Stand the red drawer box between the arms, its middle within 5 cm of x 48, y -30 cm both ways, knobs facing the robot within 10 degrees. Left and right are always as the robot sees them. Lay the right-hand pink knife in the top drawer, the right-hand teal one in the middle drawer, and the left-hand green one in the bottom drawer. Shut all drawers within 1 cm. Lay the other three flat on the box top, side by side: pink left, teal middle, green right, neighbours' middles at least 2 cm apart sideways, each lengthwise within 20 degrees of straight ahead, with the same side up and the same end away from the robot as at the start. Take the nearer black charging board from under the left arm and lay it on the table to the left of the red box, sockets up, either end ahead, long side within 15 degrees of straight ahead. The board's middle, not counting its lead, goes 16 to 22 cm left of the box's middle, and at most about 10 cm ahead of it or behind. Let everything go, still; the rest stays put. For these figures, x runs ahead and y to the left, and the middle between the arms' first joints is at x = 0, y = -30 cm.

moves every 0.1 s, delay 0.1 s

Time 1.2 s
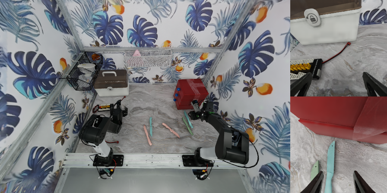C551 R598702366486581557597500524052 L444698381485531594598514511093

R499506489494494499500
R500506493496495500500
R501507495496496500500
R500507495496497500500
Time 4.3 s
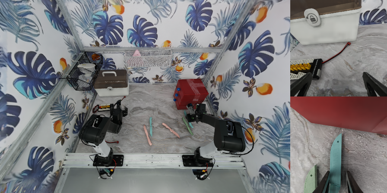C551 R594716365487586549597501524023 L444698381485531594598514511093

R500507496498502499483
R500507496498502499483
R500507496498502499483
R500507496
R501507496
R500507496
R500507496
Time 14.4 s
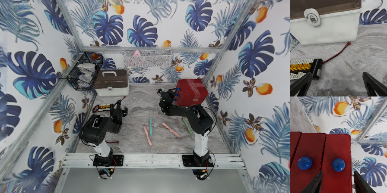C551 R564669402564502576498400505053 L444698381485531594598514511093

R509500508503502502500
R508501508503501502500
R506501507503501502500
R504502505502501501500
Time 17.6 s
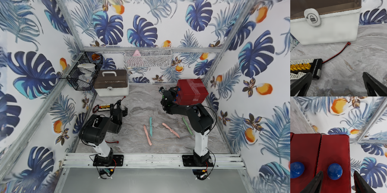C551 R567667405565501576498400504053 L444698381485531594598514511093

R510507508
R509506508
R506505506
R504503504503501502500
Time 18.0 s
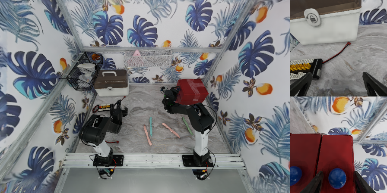C551 R571669407565502576498400504053 L444698381485531594598514511093

R502501503503501502460
R501501502503501502460
R501501502503502502466
R501501501503502502473
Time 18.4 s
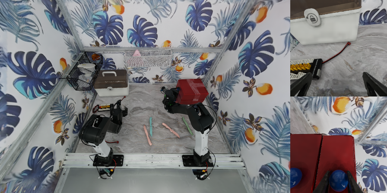C551 R571669408565502576498400505028 L444698381485531594598514511093

R502501501503502502473
R501501502503501502473
R501501502503501502490
R501501502503501502490
R501500496503499502490
R500499491503495502490
R501499485503491502490
R502499481503488502490
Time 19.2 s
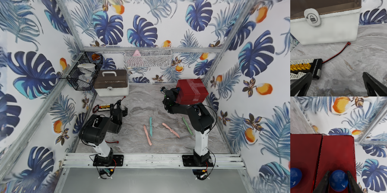C551 R571669407563502577497400504029 L444698381485531594598514511093

R504499478503486502490
R504499479503486502490
R504499484503489503490
R505499488503491503490
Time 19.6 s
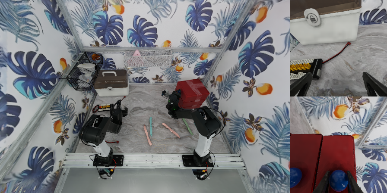C551 R571669401552502585497400504029 L444698381485531594598514511093

R505499489503491503490
R505499489503491503490
R504499490502493503490
R504499491503493503490
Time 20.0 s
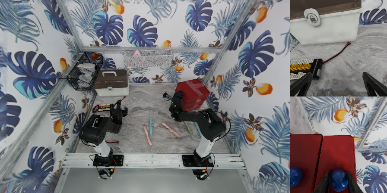C551 R572669398545502589497400504029 L444698381485531594598514511093

R505499490503493503490
R505499489503492503490
R504499491502494503490
R503499494502496503490
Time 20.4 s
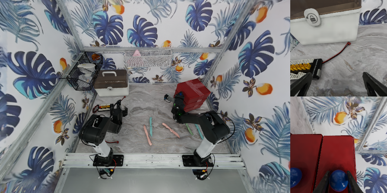C551 R573669395539502592496400504029 L444698381485531594598514511093

R502499497502498503490
R502499497503498503524
R502499497502498503524
R502499497503498503521
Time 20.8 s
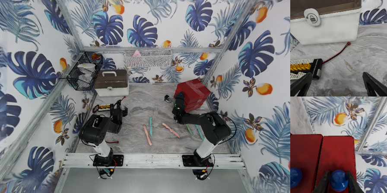C551 R573669395537502593496400504040 L444698381485531594598514511093

R503497497503500503500
R504497496503501503500
R505496496503502503500
R505496496503502503500
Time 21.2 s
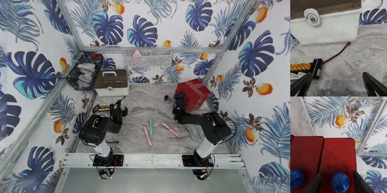C551 R573670395535503594496400504051 L444698381485531594598514511093

R505496496503502503500
R505496496503501503500
R505497496503501503500
R504497496503501503500
R505496496503501503500
R504495497503502503500
R504495497503501503500
R504495497503501503500
R504495497503501503500
R504495497503501503500
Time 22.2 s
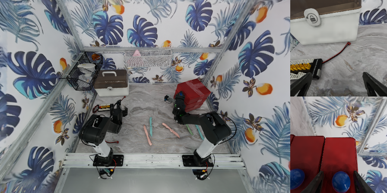C551 R573670395535503594497400505051 L444698381485531594598514511093

R504495496503501502500
R504495497503501502500
R504495497503501502500
R504495497503501502500
R504495497503501502500
R504495497503501502500
R504494497503501502500
R503494498503501502500
R501494499503501502500
R501497499
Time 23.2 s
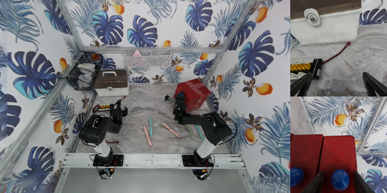C551 R574670394535502593498400503051 L444698381485531594598514511092

R501498499
hold
hold
hold
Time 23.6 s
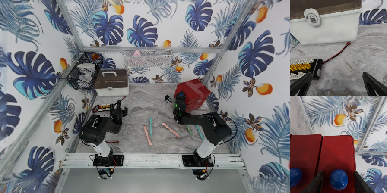C551 R574669394535502594498400503051 L444698381485531594598514511092

hold
hold
hold
hold
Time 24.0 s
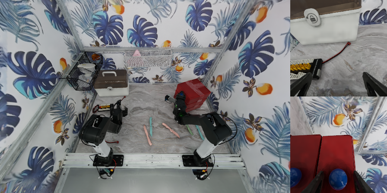C551 R574669394535501594499400502051 L444698381485531594598514511092

hold
R496500490498503503500
R492500480497505506500
R492499480494510512500
R493502484492513515500
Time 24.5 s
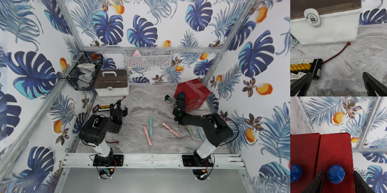C551 R573667391538502593504400501051 L444698381485531594598514511092

R499505492489517517500
R501507494488519518500
R502509493487519518500
R502511490486519518500
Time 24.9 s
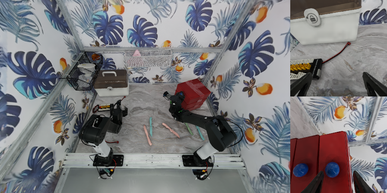C551 R570665390548515587524403504051 L444698381485531594598514511092

R503514488485519518500
R503519487484519517500
R503525486483519516500
R503525484483519515500
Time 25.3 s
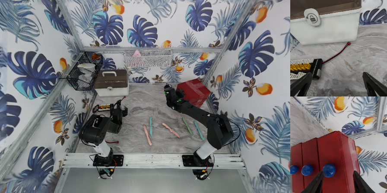C551 R569661391555532577548412502051 L444698381485531594598514511092

R502522483486518516500
R502518482489518517500
R502516482492518518500
R502514484494518518500
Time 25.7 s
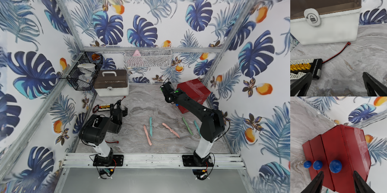C551 R568663390559548565565424497051 L444698381485531594598514511092

R501513485497518517500
R500512486499518516500
R500511488502519515500
R500509489504519514500
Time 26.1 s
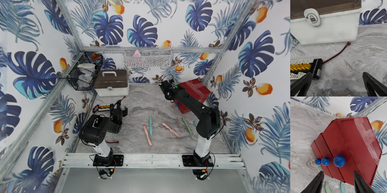C551 R566663388557558558578440482051 L444698381485531594598514511092

R500509490507519513500
R499507491509518512500
R499506492511518510500
R499505494512518509500
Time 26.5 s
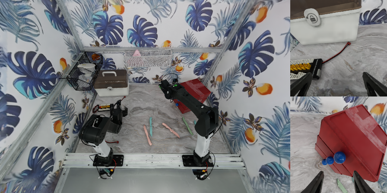C551 R566663387558560555582458460051 L444698381485531594598514511092

R498504495513518508500
R498503495514518507500
R501502496515518505500
R502501496515519504500
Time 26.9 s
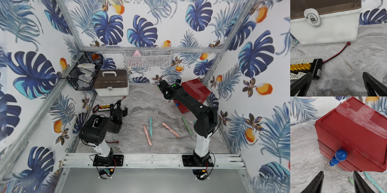C551 R565663386558560555578478441051 L444698381485531594598514511092

R505501498515519504500
R506502500515519504500
R509504500510515500500
R510505502505511497500
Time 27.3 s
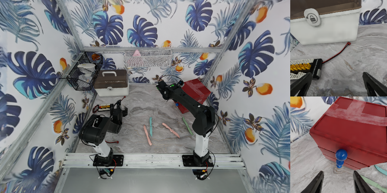C551 R565663387562557554567499425051 L444698381485531594598514511092

R512506502500507494500
R512506502498504493500
R513506502497504493500
R514507503497503492500
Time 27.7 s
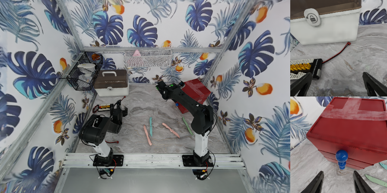C551 R565664388563556553561506421051 L444698381485531594598514511092

R511507502496503492500
R508507500495501492500
R506507499495501492500
R506506498495500492500
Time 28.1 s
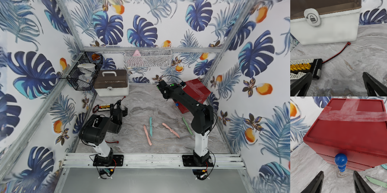C551 R567665389564556552559507420051 L444698381485531594598514511092

R506505498495500492500
R506506498495500492500
R506506497494500491500
R507506497494500491500
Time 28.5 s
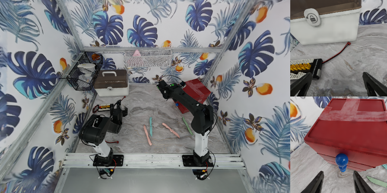C551 R567665389564556553559508420051 L444698381485531594598514511092

R507506497494500491500
R507506497494500491500
R507506496494500491500
R507506496494500491500
R507506496494500491500
R507506496493500491500
R507506496494500491500
R506506497494500492500
R506505497494500493500
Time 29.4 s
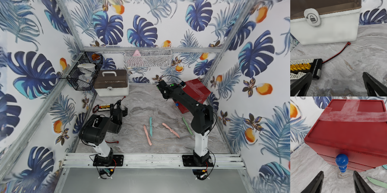C551 R567665390565555553559507420051 L444698381485531594598514511092

R505506497494500493500
R505506497494500493500
R505506497494500493500
R505505497494500493500
R505504497494500493500
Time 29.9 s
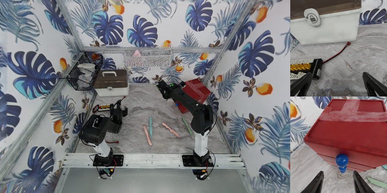C551 R567665390565555553559506420051 L444698381485531594598514511092

R504503497495500495500
R504500498497500496500
R504499498498500496500
R503498498498500496500
